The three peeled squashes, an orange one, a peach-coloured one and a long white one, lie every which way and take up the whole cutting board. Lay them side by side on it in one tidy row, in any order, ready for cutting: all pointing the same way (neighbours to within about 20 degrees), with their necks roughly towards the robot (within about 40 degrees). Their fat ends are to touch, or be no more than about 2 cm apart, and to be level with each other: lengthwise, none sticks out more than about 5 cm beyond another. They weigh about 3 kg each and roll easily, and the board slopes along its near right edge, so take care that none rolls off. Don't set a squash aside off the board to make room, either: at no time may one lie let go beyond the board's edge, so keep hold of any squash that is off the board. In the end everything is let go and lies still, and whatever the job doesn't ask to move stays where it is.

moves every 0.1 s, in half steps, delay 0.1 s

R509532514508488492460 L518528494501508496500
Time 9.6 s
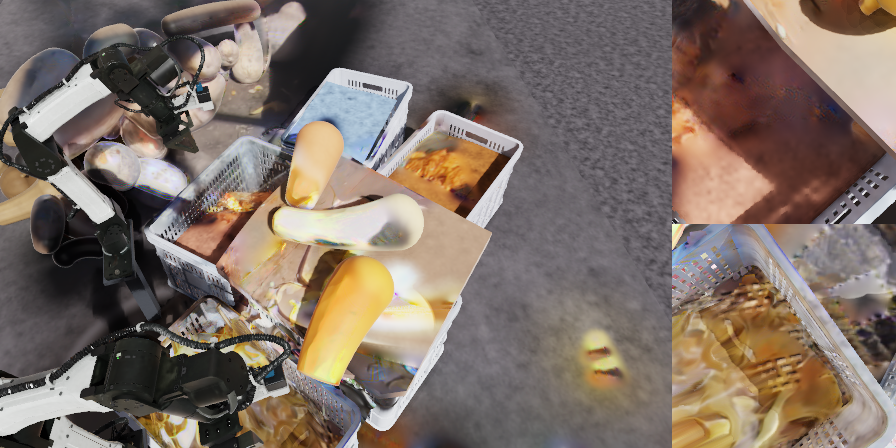C550 R467702320545588514528501404094 L412702489543589514530500405094

R518562529516476483460 L538556486504516491500
R523582542525464473477 L554576482506524485500
R535566550530458460500 L567566479510530476500
R549552555534454451500 L576552481512532468500
R554546560535450449500 L583548479510534465500
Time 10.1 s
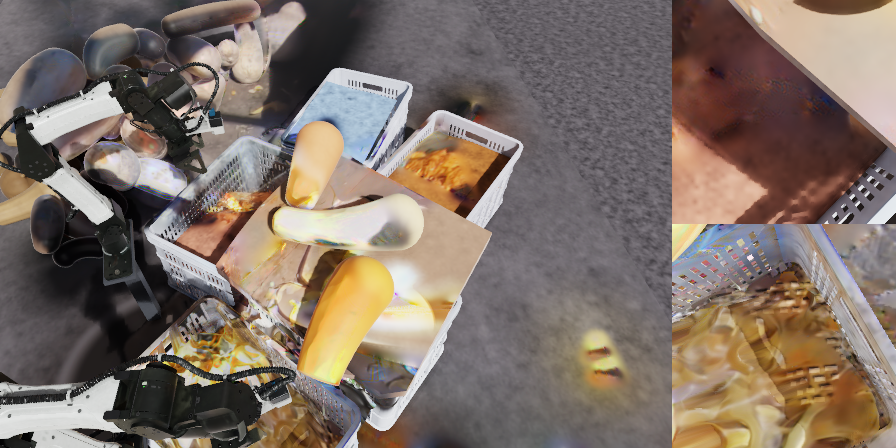C550 R468724325545584532542512410053 L418721486543590509521500402094

R554546560535450447500 L588548478510536465500
R551544562535450447500 L588548478510536465500
R549544561536450445500 L588550476510536465500
R551544562536450445500 L588552476508536465500
R550550559535450447500 L590558474508538467500
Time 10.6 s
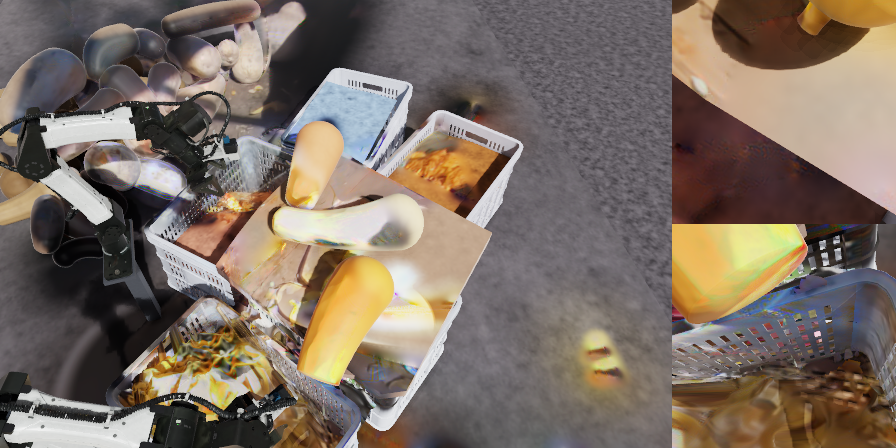C550 R473743335547565559566519427053 L428737483554584504503502400094

R546550556535450447500 L590560474507538469500
R546544556536450445500 L590558474507536469500
R542544555536452445500 L588554474508536467500
R540544557534452444500 L587550473507532469500
R537544560534454444500 L585548473507530471500
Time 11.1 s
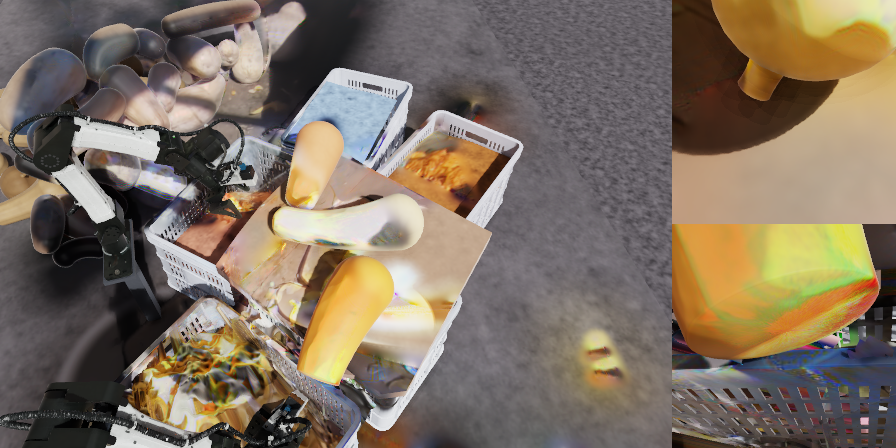C550 R480763344539544581584519449053 L440755479560580496487505401094

R531536559531458448500 L578536475506522475500
R526526562528460451500 L569528479503518478500
R524502553523468456500 L554514482503512480500
R527488541519474461500 L543510484502510484500
R516478528515482473500 L530500485501510488500
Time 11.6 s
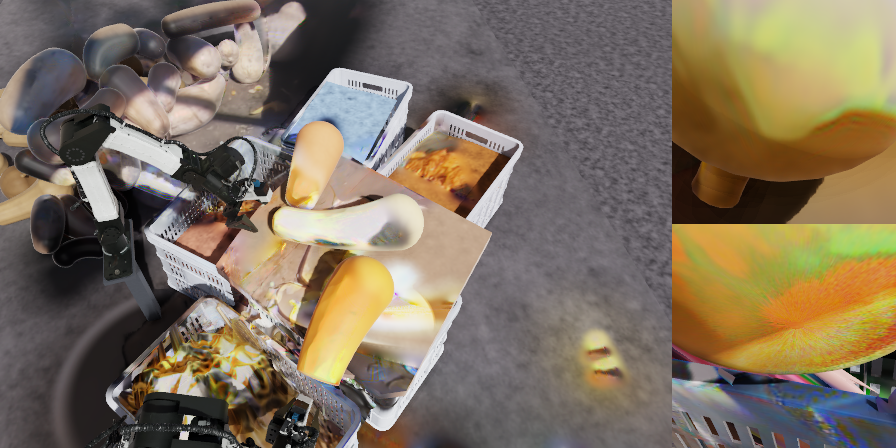C550 R485775352531526592594507467053 L449763477565575493480509402094

R508478518510486484500 L522498487500508490500
R499482514508488492500 L515496489500508492500
R497486512507490496500 L513496489499508494500
R497490512507490497500 L509498488497508495500
R497492512504492499500 L509498488497508495500
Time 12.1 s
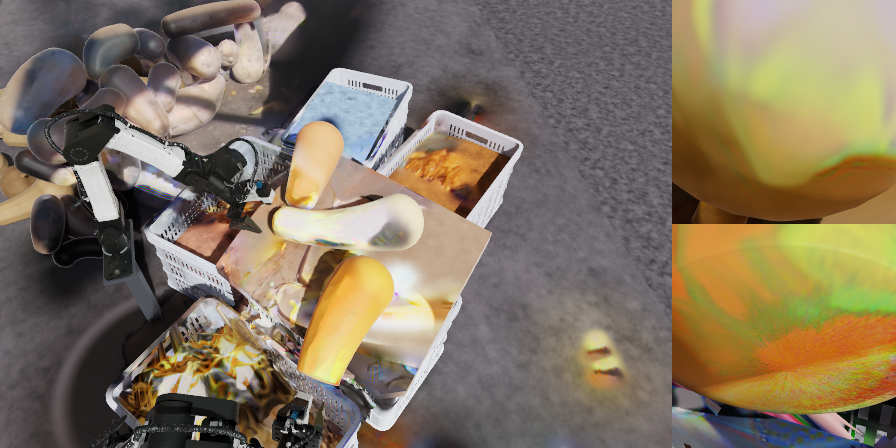C550 R486773353530521593595500470053 L451763477567574493480509403094

R496496509504494501500 L509498488499506496500
R494500507 L506498491499504496500
R497502503 L504498493
hold
L498504500
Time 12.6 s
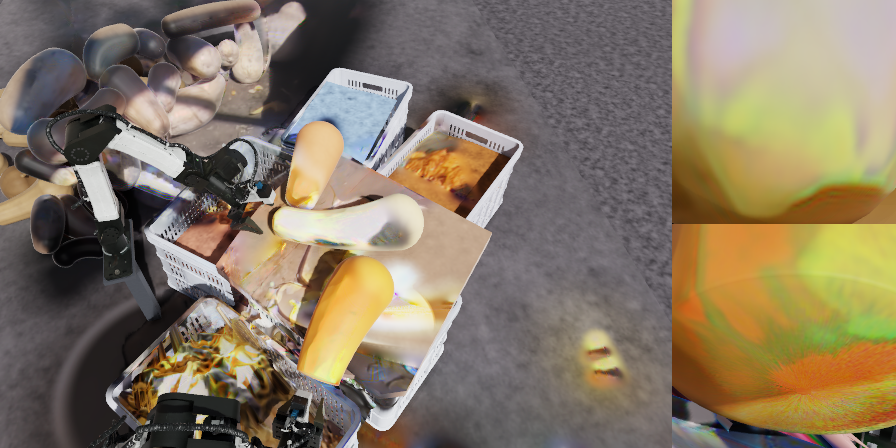C550 R486772355527519594596501472053 L453763476569572491477509403094

L496504499
L496504499
L496502499
hold
hold
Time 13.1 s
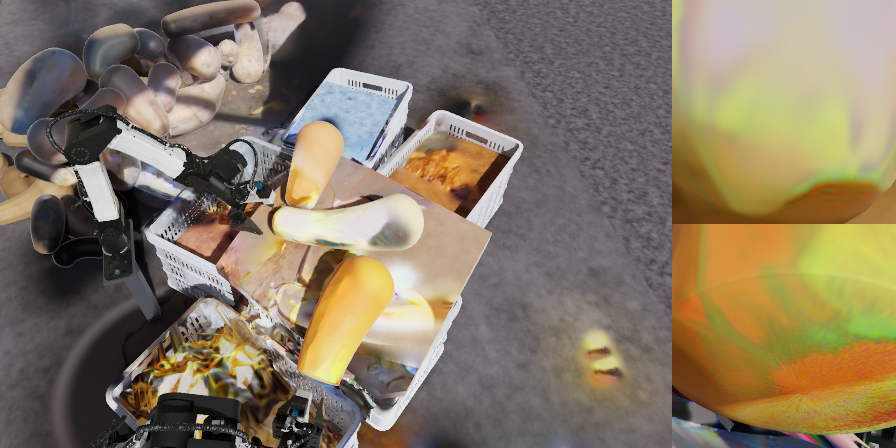C550 R486772355527519594596502473053 L452763476569572491477509403094

hold
R507494522 L511498496
R516486547 L524494493
R519488550 L532496493
R524494539 L541488500
R526496521499508498500 L544482506503494497500
R525496516497506495500 L543484510503492497500
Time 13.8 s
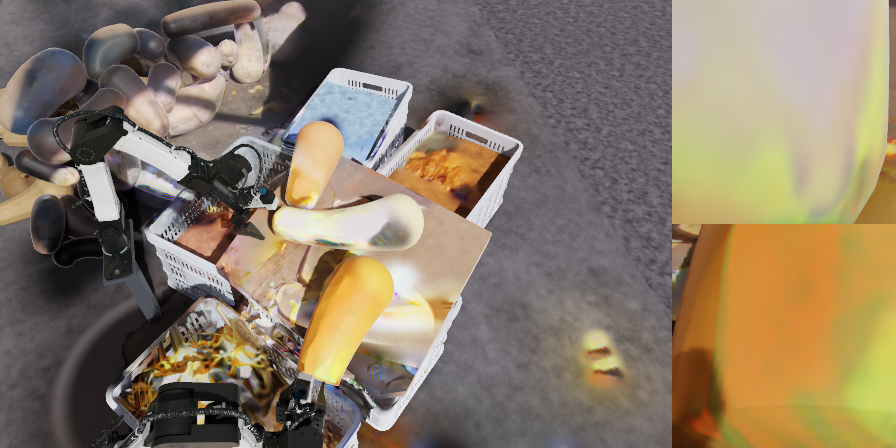C550 R487770363523518595597502476053 L455765472567573488474508404094

R524490522496504491500 L541488510502490499500
R524486530497502487500 L540490512502490499500
R522484538497500485500 L543488510501492496500
R514480546497496485500 L546484505501494494500
R506476553499494485500 L547482501502496492500
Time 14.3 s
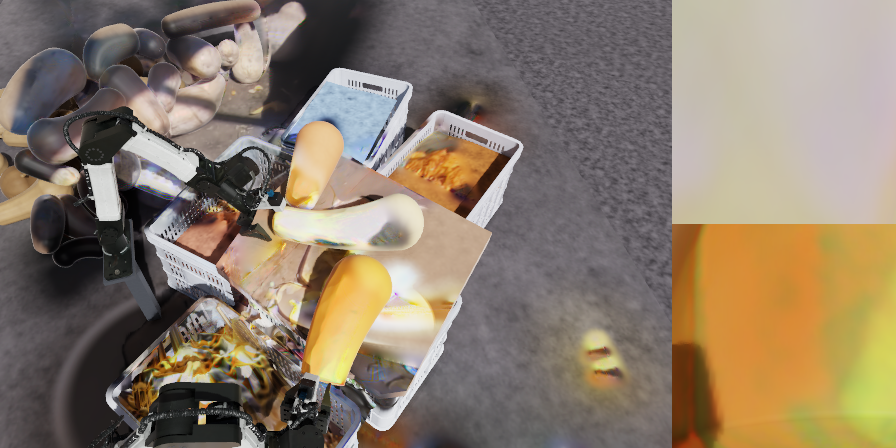C550 R490770362528519594596500471053 L459767473566575490476508403094

R500474560501496488500 L550480498502496492500
R500470568501496486500 L552478496500498492500
R498466576501498486500 L555478493498500489500
R496464579501498486500 L545476490498500489500
R495464583501500486500 L537474490498502489500
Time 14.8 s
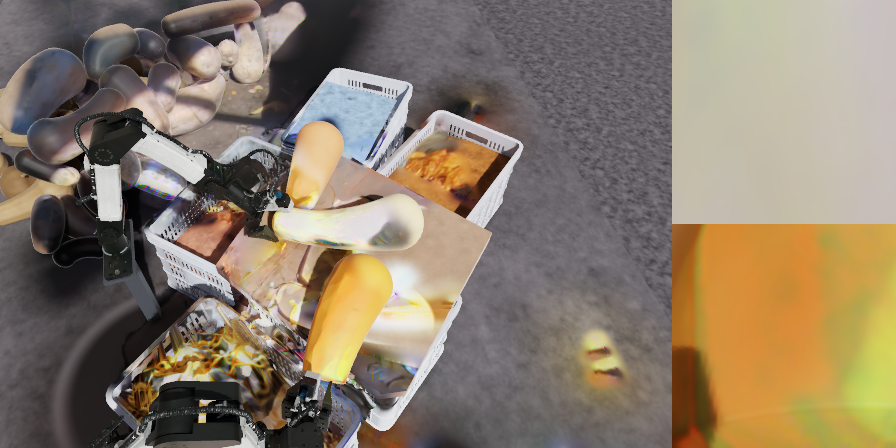C550 R491768364529518594595500470053 L463769474565575493478510403094

R500500500500500500500 L500500500500500500500
R500500500
R498506491
R498506491
R513506487 L502498499486500497500
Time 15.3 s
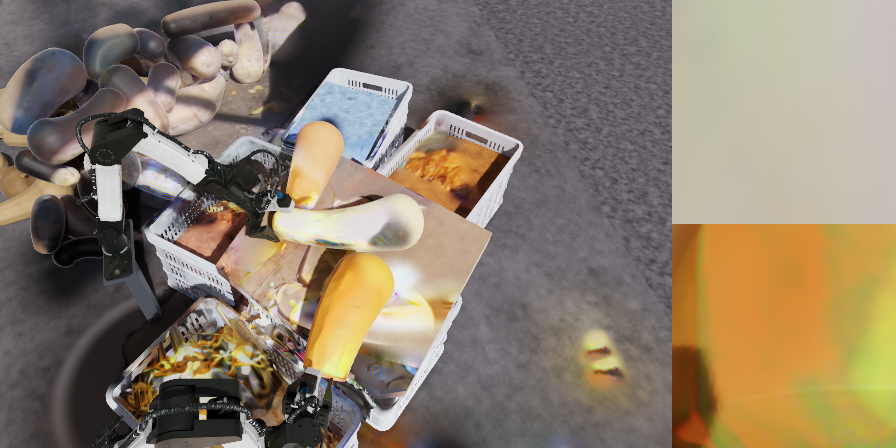C550 R491769365529518594595501470053 L463769474565575493478510403094

R531504481 L505496497471498493500
R517494508 L505494495459498490500
R495484538497502493500 L507492489451500488500
R492484535498506491500 L506494491461500493500
R488472551499508485500 L504494493459498492500
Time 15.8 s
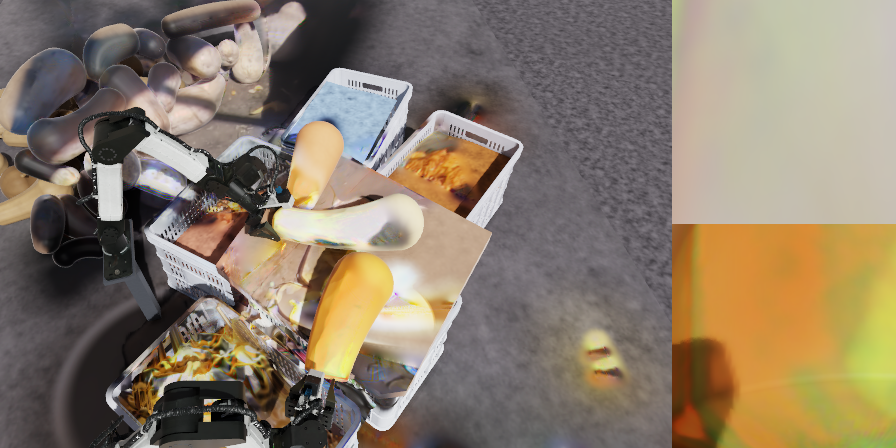C550 R492769365528517594596502471053 L464768473569570481479494402094

R484458568500508482500 L504494493455498491500
R482454574501512480500 L506494493451498490500
R484448576501516480500 L506494493452498493500
R500500500500500500500 L500500500500500500500
R500500500 L500500500500500500500
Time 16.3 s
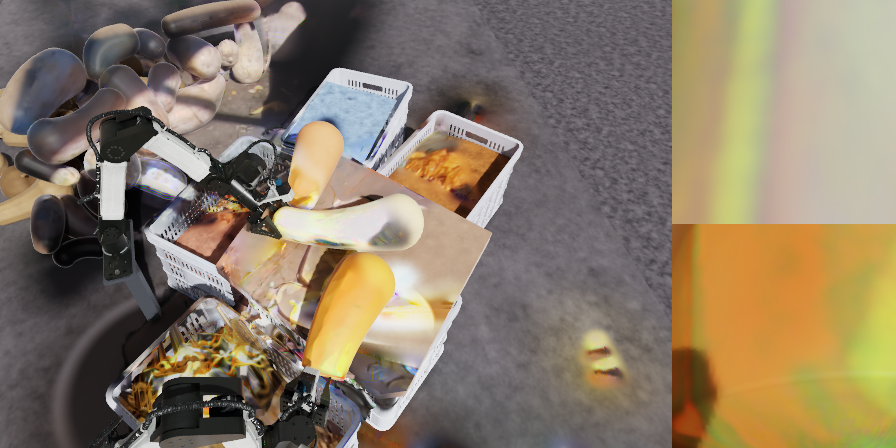C550 R489769366534518592594501465053 L465768472572562469480476405094

R510504492 L499500506
R508504494 L499500506
R505504495 L499500506
R505504495 L499500506
R505504495 L499500506
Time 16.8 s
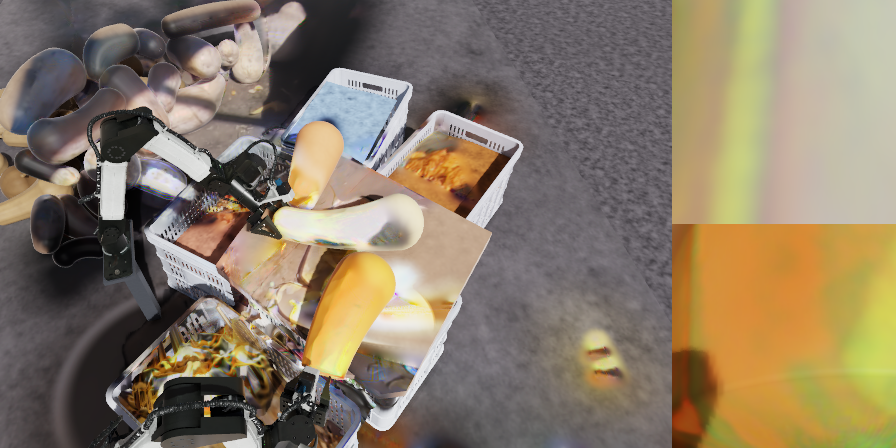C550 R490769366532517593595502467053 L465768472572562469479477405094

R505504495 L499498506
R506500501497502497490 L501496506494498501500
R509496506493504496490 L503494505488496499500
R496492516493506494494 L505490503482496498500
R486486525495506495500 L508488500476498496500
R477478536496512493500 L510486500472498495500
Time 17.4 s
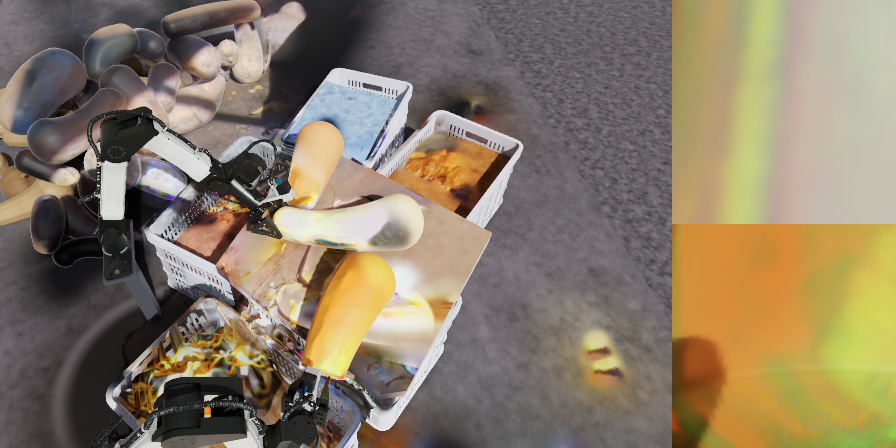C550 R491770366533518592594501466043 L465767472573561468481473406094

R467470544496516491500 L513486499470500495500
R462468548498518491500 L513488499476500496500
R461466552500518492500 L512488501482500496500
R462466555502518492500 L512486503489500495500
R464464555504520493500 L512486503493500496500
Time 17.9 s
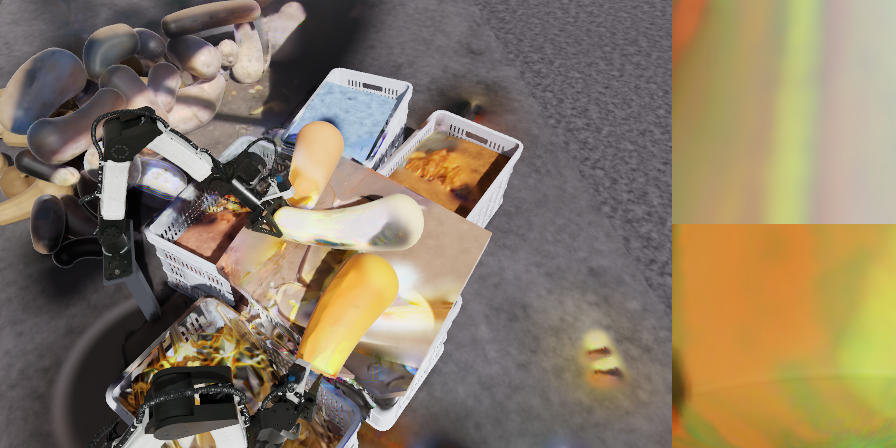C550 R486770369547522586588499452043 L466767472573557463482464409094

R466462558504520493500 L512486503493502496500
R467458560505522495500 L510486502495502495500
R471458561508522494500 L510488502495502495500
R473456561510522492500 L510488502
R477456560512522493500 L510488502
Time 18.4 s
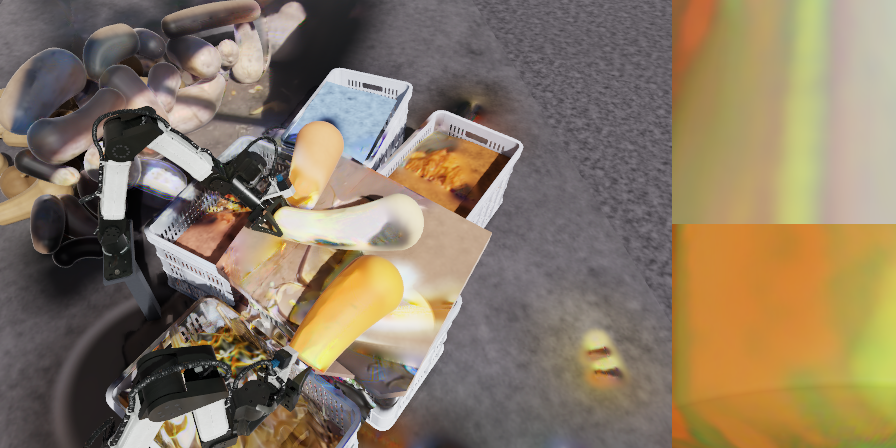C550 R480771374558526577580499441043 L466767472573556461481461410094

R500500500500500500500 L500500500500500500500
R500500500500500500500 L500500500
R514494485502492499500
R517496479
R512496482
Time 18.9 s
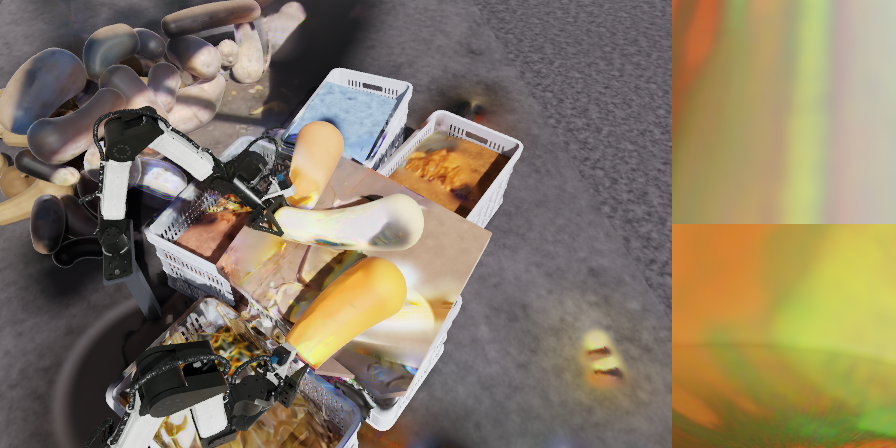C550 R480772375557528577580501441043 L466767472573555460481460410094

R512496484
R507494487
R507496489
R507496489
R506496491
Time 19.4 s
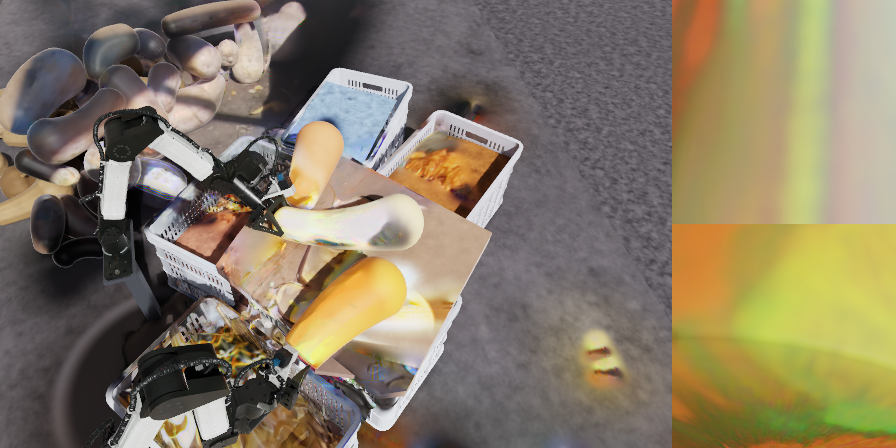C550 R481772374557527578581500441043 L466767472573555460481460410094

R503496495
R501496496
R501496496
R515488473495498503500 L500500502500500500460
R531482448488494507500 L500500502500500500460
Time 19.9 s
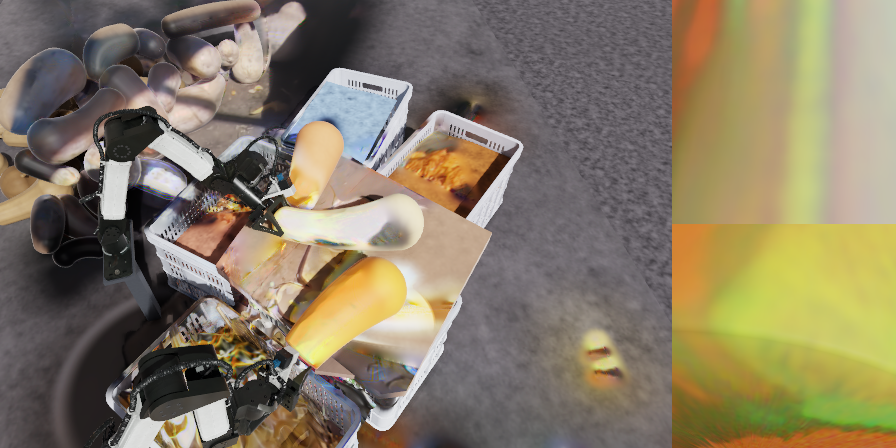C550 R481772373557528577580499440043 L466767472573555461482460410091

R527480455490492506500 L500500500500500500460
R532474460488486505500 L499500498500500500460
R525490463485480513500 L499500498500500500460
R512498474488482516500
R524494469488484516500
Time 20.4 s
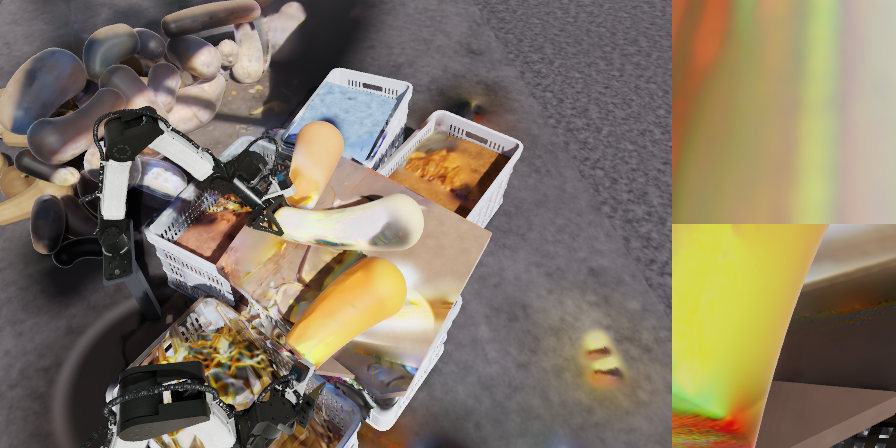C550 R492768360556535575581497441043 L466767472573555461482460410091

R525502473486480517500
R534496494488482516500
R537492511491486512500
R525498541495488511500
R523504557497490512500
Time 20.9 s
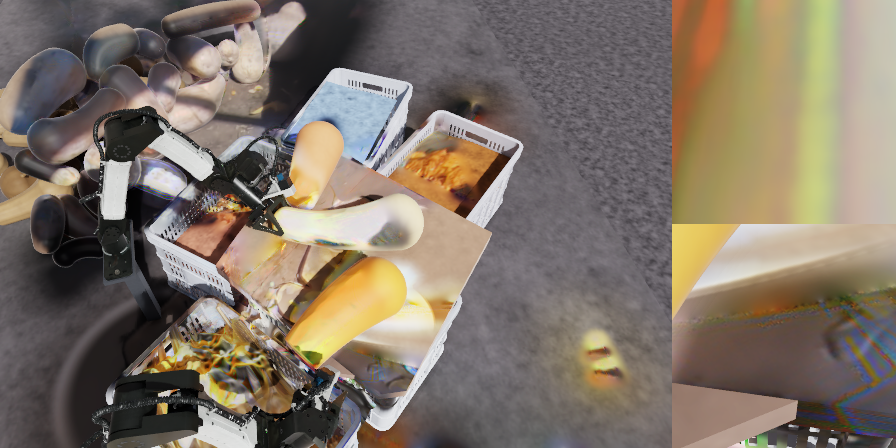C550 R503765357551541575584495446043 L466767472573555461482460410091

R498514561499492514500
R474518556499496514500
R459518542499504512500
R452516536499510512500
R449508533500516508500
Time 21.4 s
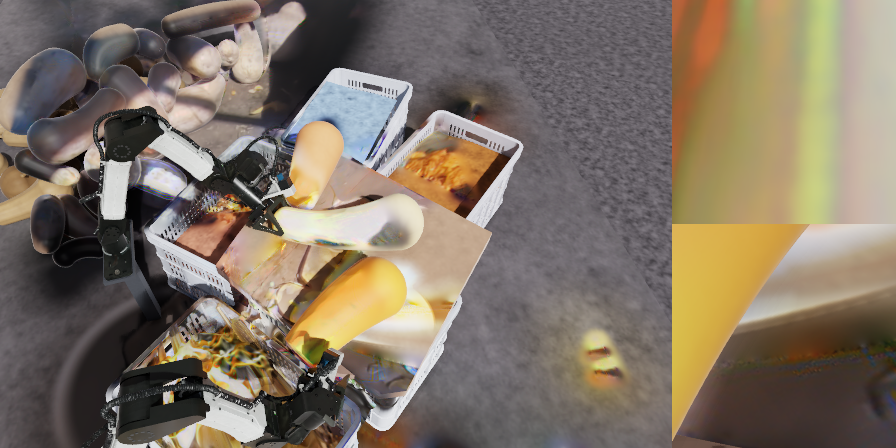C550 R499768366546545576586499449043 L466767472573555461482460410091

R459486535504518501500
R467472535505518495500
R470470538507516496500
R472470541507514496500
R472470541507514496500
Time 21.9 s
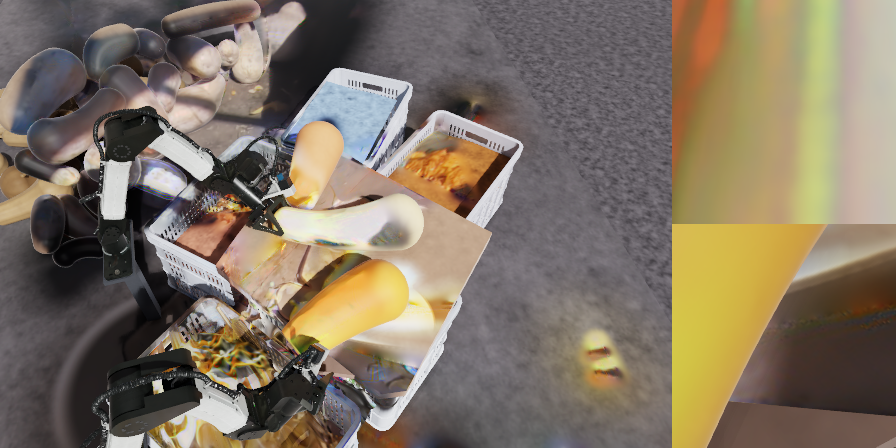C550 R492771370552548570580499441042 L466767472573555461482460410091

R471468543507514496500
R473468543508514494500
R482468533510510494500
R493466521510508494500
R522466493510504494500
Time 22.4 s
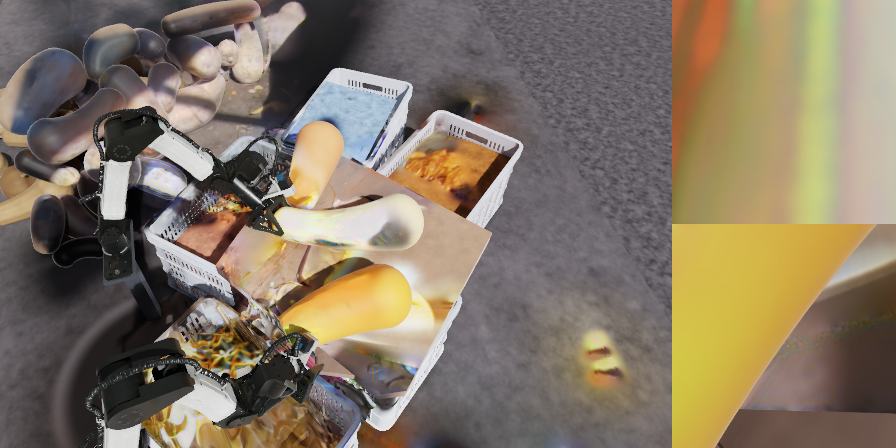C550 R488771375556549567577499436042 L466767472573555461482460410091

R543466473508502494500
R568464473508492494500
R587466480505482495500
R560482498502478499500
R545508511498470508500
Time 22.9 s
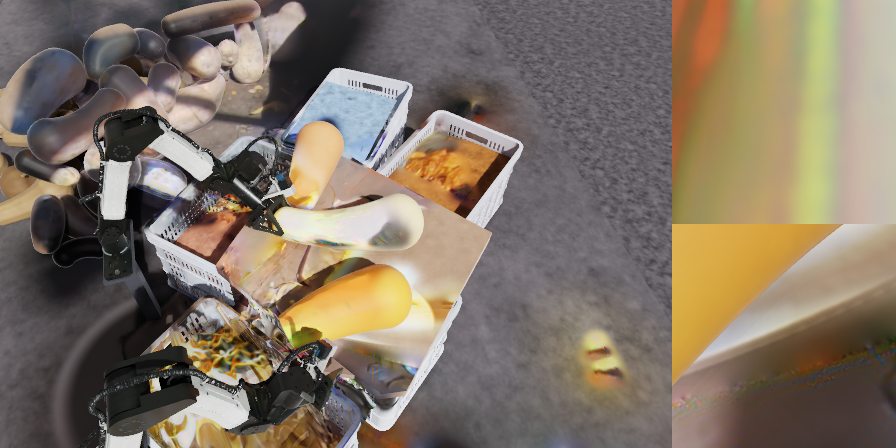C550 R503763369559542569577496436042 L466767472574555461482460410091

R541520516495466511500
R541516516495468511500
R541514516496472509500
R530518521495474511500
R528522527497474514500
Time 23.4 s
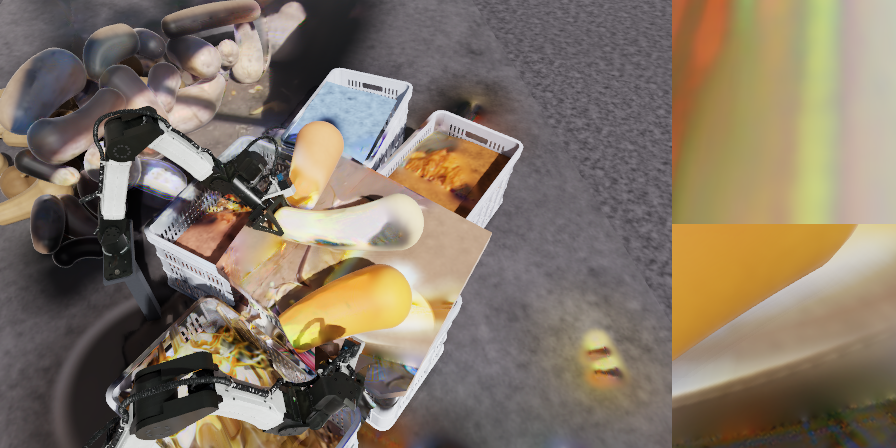C550 R515763371548544576586495449042 L466767472574555461482460410091

R514522518497482514500
R507520514499484514500
R505520514499488512500
R510518517500488510500
R509518514500490510500
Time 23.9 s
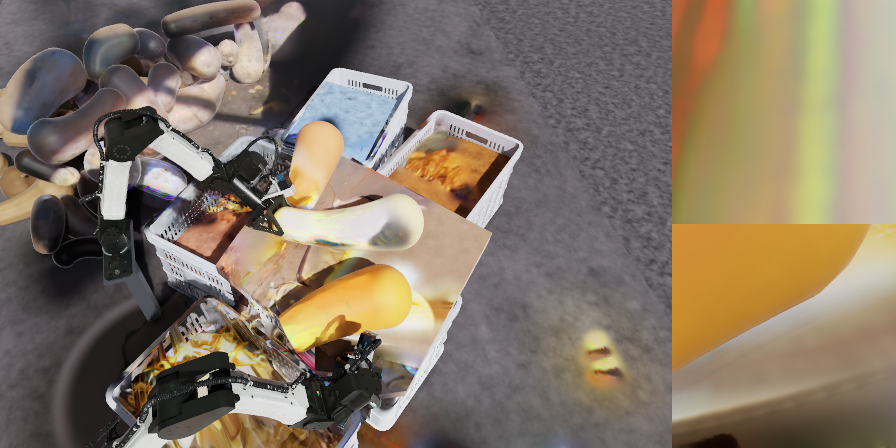C550 R521764374541546579590496456042 L466767472574555461482460410091

R505516514500490510500
R505514514500490510500
R505514514500492508500
R505514512500492508500
R500516510500492510500
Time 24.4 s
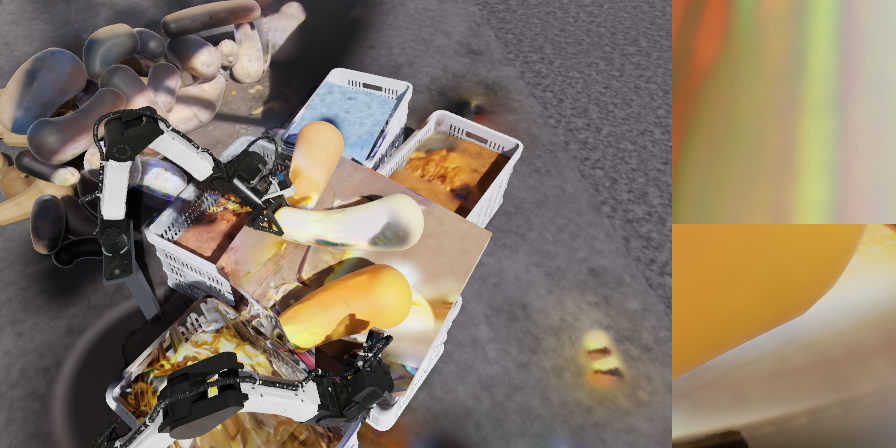C550 R524764376538546580591496459042 L466767472574555461482460410091

R496514509500494510500
R492514506500496508500
R490514506500496508500
R490512506502496509500
R490514506502496509500
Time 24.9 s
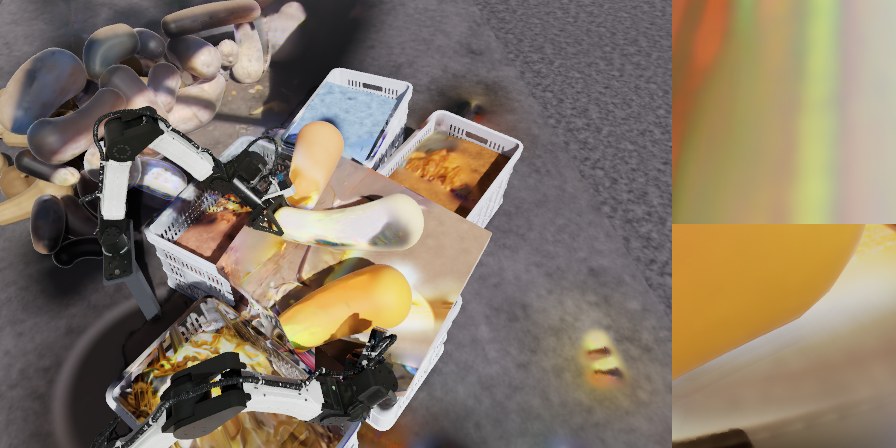C550 R525765376537547580592497460042 L466767472574555461482460410091

R493512504501496506500
R495506505
R497500503
R500498502
hold
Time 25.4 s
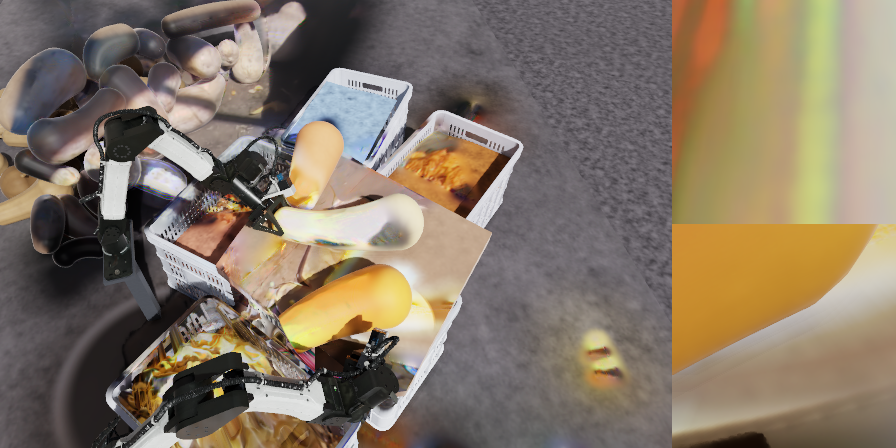C550 R524766377534548581592500461042 L466767472574555461482460410091

hold
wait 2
R495498511506486499500
R491496522513472499500
R485496529519462498500
R477500529521456499500
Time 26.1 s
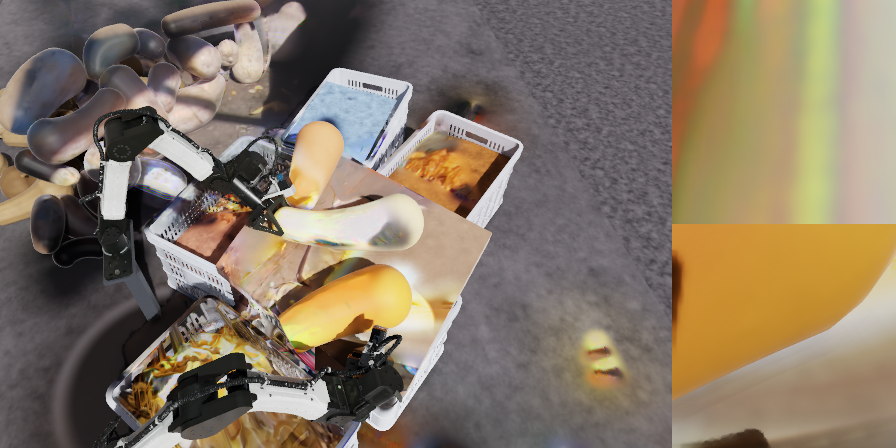C550 R525765380526543586596499471042 L466767472574555461482460410091

R471500526522454501500
R469498526522452501500
R469498528516466502500
R468500531509478504500
R464492539504488507500
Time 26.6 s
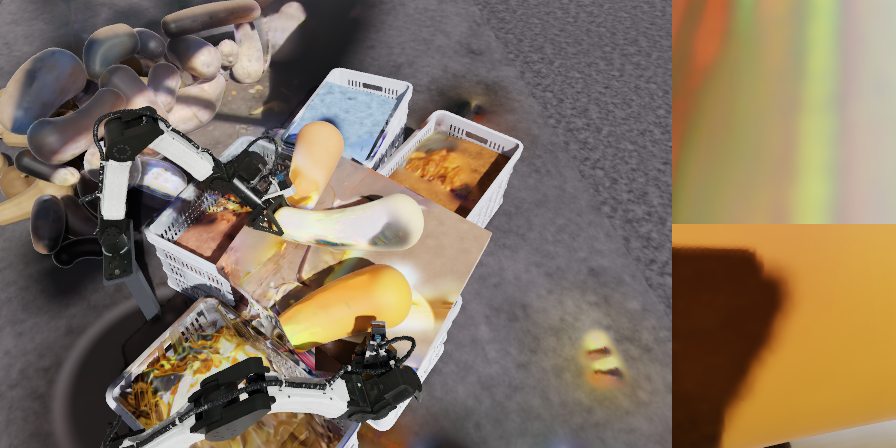C550 R522765385506533594600499494042 L466767472574555461482460410091

R470482548503490507500
R467474560503490507500
R468466566503492505500
R463456579503490505500
R460450591501488502500
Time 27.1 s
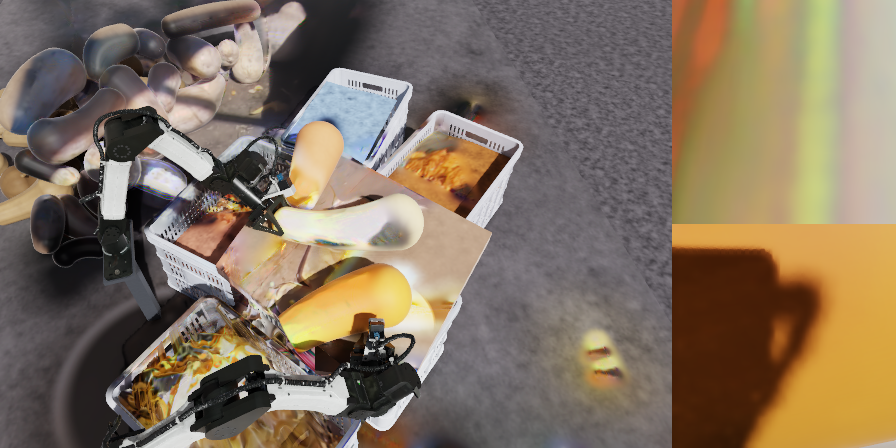C550 R522764387505533594600502494042 L466767472574555461482460410091

R455442602502486500500
R449438611502484499500
R443444610500484502500
R443452600499488504500
R444462587497488505500
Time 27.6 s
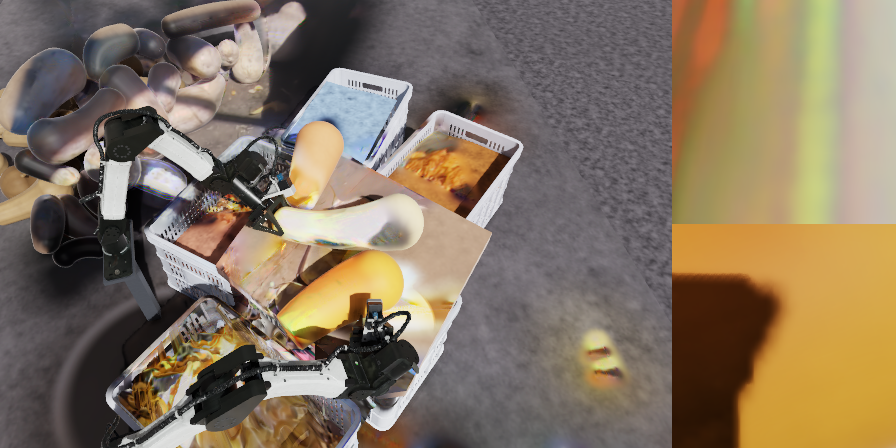C550 R520757397502530595600498499042 L466767472574555461482460410091

R500500500500500500500
R500500500500500500500
R501504494
R498504500
L489492477499490504490
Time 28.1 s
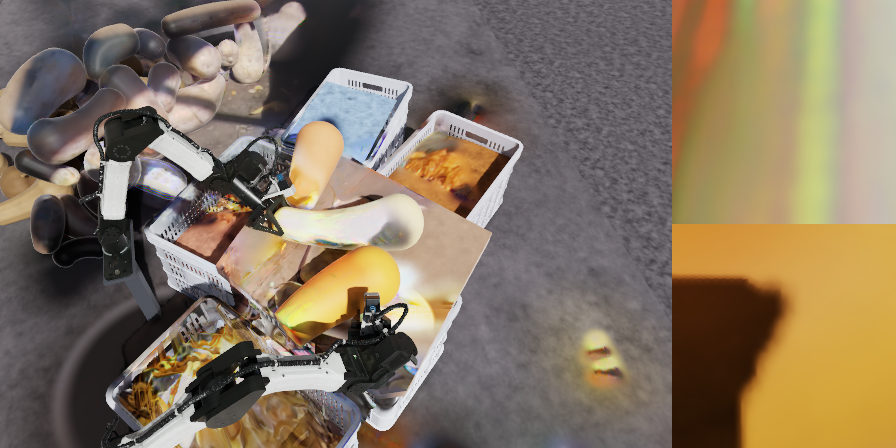C550 R519757399500531595600498500042 L466767472574555461482460410091

L477486451501480506490
R499504498 L466478436500470510490
R499504498 L461470431495468511490
R498504500 L500500500500500500490
R498504500 L500500500
